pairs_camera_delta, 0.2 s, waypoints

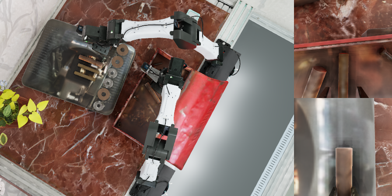R -204 -233 1216, -38 -5 92, 36 -93 10, 17. L 38 -81 1271, -35 -14 93, 58 -81 10, 31. Camera 1292, 0 -11 -99

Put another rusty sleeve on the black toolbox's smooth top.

R: position x=-1 y=-1 z=-4 rotation rx=+0.0 ry=-0.7 rz=+0.1 grip=-17 | L: position x=+0 y=+0 z=+0 rotation rx=+0.1 ry=+0.0 rz=-0.1 grip=+1
